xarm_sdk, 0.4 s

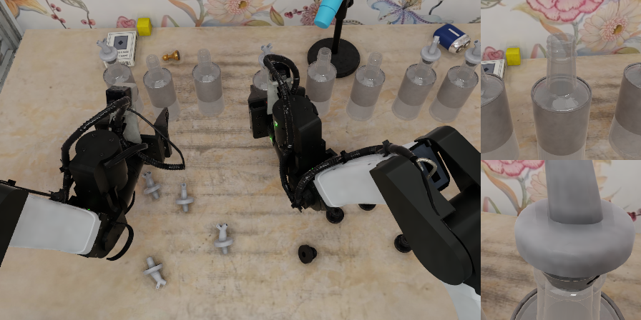R 524 -9 89, 95 25 -17, 25 -97 1, 53. L 451 204 112, 98 -10 -17, -10 -100 0, 69. Camera -8 0 705, 52 5 -85, 3 -100 -4
right.set_servo_cartesian([524.4, -9.2, 89.5, 178.1, -80.2, 16.5])
right.set_gripper_position(489)
left.set_servo_cartesian([450.8, 204.1, 111.6, 180.0, -80.3, -5.6])
left.set_gripper_position(641)

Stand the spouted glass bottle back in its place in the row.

right.set_servo_cartesian([524.5, -9.5, 89.3, 178.1, -80.2, 16.5])
right.set_gripper_position(644)
left.set_servo_cartesian([454.7, 203.1, 106.5, 180.2, -80.4, -6.1])
left.set_gripper_position(651)
